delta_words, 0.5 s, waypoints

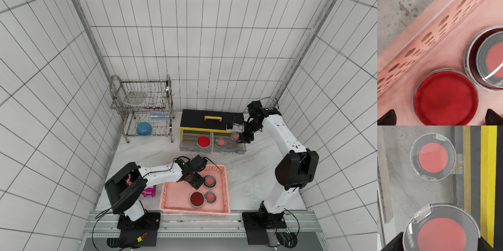R 281 694 499, -30 94 17, 16 -13 98, 61. L 36 838 325, 25 94 25, 70 0 -71, 91. Camera 886, 0 77 64, 100 0 0

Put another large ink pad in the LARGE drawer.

R down 3 near 1 tipaway 0 close 11 L right 0 open 1
